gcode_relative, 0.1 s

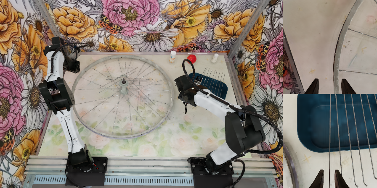R 349 -228 95, 47 -30 -83, -51 -86 2, 19. L 516 440 116, 32 -4 -95, -28 -96 -6, 36. Camera -124 29 928, 51 1 -86, 2 -100 -1

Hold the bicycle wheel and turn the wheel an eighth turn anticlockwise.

T1 G91 G1 X0.0 Y0.0 Z0.0 A0.0 B0.0 C0.0 S18.3
T2 G91 G1 X1.2 Y-0.8 Z-0.6 A-0.1 B0.1 C-0.4 S36.3
